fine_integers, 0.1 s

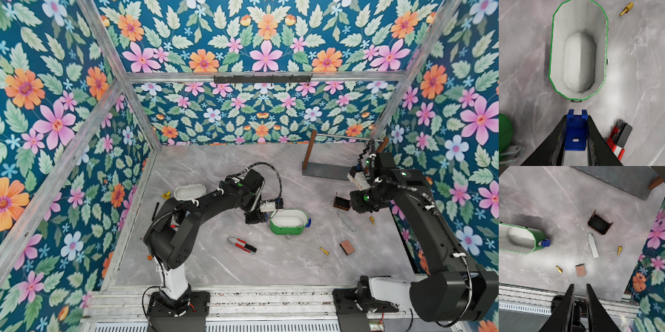R 253 -295 205, 25 5 -97, 18 -98 0, 17. L 275 15 83, 0 -48 -88, -100 0 1, 24. Camera -114 71 888, 63 0 -78, -2 -100 -1
25308,-29506,20487,-30813,-2751,-3914,1719,27509,1497,8284,19440,-19358,4890,2372

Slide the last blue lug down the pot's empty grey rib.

25304,-29502,20492,-30812,-2753,-3917,1720,27727,386,8414,19094,-19434,5058,0
